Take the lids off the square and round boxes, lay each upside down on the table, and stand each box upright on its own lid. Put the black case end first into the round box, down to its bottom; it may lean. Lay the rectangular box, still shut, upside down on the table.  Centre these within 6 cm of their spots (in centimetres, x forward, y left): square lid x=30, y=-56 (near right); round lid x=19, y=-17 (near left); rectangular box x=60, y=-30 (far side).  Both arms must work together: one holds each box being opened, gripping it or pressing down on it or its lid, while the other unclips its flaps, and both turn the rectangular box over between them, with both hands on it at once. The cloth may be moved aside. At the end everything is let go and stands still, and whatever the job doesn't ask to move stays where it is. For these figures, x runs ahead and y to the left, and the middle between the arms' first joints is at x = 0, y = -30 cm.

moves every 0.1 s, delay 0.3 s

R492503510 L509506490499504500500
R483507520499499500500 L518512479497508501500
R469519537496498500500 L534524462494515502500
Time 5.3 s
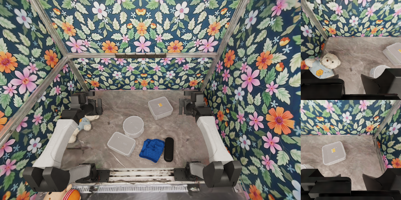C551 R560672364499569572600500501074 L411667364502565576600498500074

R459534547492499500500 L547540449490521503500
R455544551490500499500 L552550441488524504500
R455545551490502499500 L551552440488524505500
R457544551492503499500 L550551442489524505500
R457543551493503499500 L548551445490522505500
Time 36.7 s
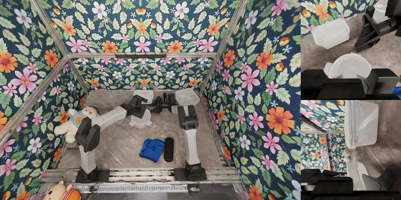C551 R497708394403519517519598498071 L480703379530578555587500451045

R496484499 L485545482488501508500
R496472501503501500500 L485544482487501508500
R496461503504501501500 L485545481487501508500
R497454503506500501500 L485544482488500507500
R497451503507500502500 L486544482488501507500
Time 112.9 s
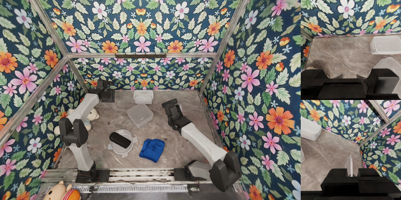C551 R550682362538546580579439498004 L423686399502578562600500497045

R468542505508508501497
R472548503507507502497
R479547503507506503497
R484546503506505503497
R492538502505504502497
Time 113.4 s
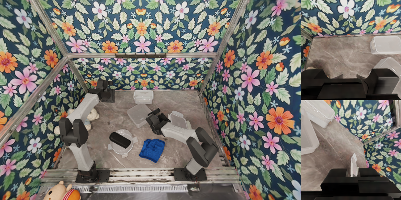C551 R535705361544545578571429500004 L423686399502578562600500497045

R497532500504504501497
R501519500504504501497
R502510501504503501497
R502501502505503502497
R501500501503502502497
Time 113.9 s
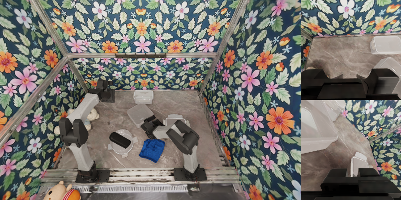C551 R530724362545544577571430498004 L423686399502578562600500497045

R500494501503502502514
R499489502503502503511
R495482505505502505520
R490476508506502506506
R484467509506501507508
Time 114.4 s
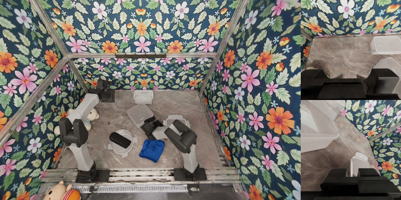C551 R530724362546542578571430495019 L423686399502578562600500497045

R477460509506501508500
R474446509507501509500
R474436510508501510500
R473428523504498518505
R472424536499494525505
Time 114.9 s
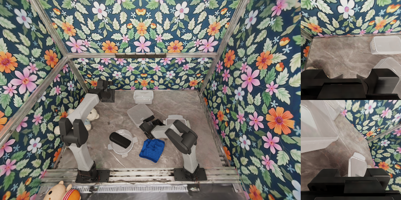C551 R528718361548543577568427498026 L423686399502578562600500497045

R463443549489486531507
R460465556481480531505
R457484553477475531507
R452497548476473530500
R453505541477473529505
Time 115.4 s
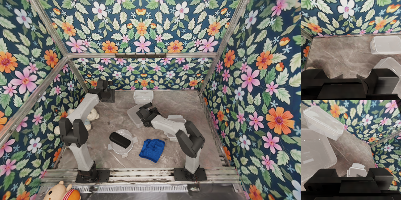C551 R516695375529557577585448507035 L423686399502578562600500497045

R454504538479475529500
R459503532483478527505
R462502530486481526500
R472499524492485521500
R480494522498490517500
